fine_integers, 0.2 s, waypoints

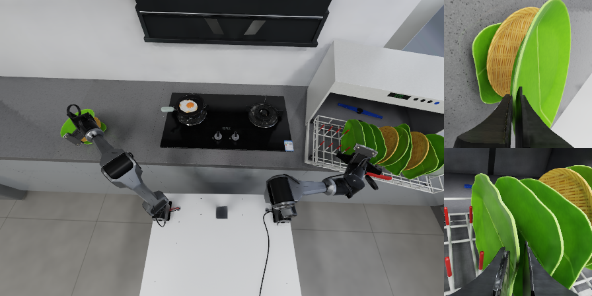R 182 -572 190, 73 -62 -29, -59 -79 19, 11. L 315 649 140, 37 57 -73, 37 63 68, 4. Camera -177 6 865, 48 0 -88, 1 -100 1
18189,-57161,18991,21056,-5405,14615,1123,31494,64901,14043,7321,26345,10326,378

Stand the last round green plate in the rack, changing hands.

17495,-56572,19272,21142,-5050,14462,3024,33896,58542,16203,9202,25168,10418,0
